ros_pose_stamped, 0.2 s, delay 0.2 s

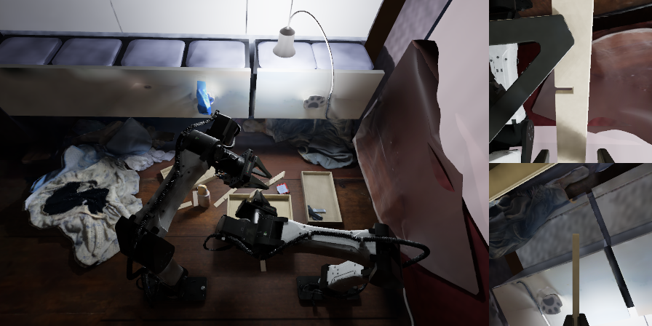R 222 -10 256, 94 -10 -33, 23 89 38, 3. L 224 -28 330, -20 -86 -47, 96 -28 9, 32. Camera -132 49 943, 56 -2 -83, -1 -100 2
right_pose: {position: {x: 0.2220, y: -0.0101, z: 0.2560}, orientation: {x: 0.211, y: 0.788, z: 0.090, w: 0.571}}
right_gripper: {position: 0.0027}
left_pose: {position: {x: 0.2242, y: -0.0284, z: 0.3296}, orientation: {x: 0.699, y: 0.498, z: -0.386, w: 0.338}}
left_gripper: {position: 0.0318}

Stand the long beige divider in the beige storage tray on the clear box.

right_pose: {position: {x: 0.2220, y: -0.0101, z: 0.2559}, orientation: {x: 0.211, y: 0.789, z: 0.089, w: 0.571}}
right_gripper: {position: 0.0000}
left_pose: {position: {x: 0.2303, y: -0.0021, z: 0.3231}, orientation: {x: 0.715, y: 0.506, z: -0.361, w: 0.320}}
left_gripper: {position: 0.0329}
